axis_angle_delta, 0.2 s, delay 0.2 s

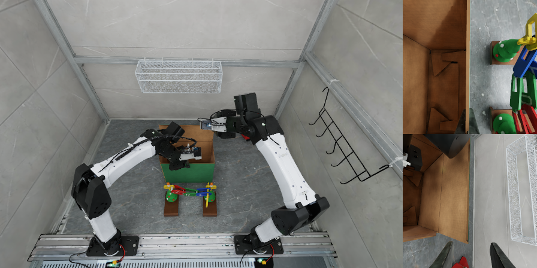R 361 -109 367, 58 57 -59, 71 0 70, 40. L 283 1 172, 0 -50 -86, -100 0 0, 2. Camera -124 -42 876, 65 -2 -76, -1 -100 2

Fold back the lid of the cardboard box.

right position: 1.7 2.3 -2.0; rotation: 0.10 0.99 0.04 2.1; gripper: 4.0
left position: 0.2 0.0 -0.1; rotation: 0.25 -0.95 0.19 0.8; gripper: 0.0
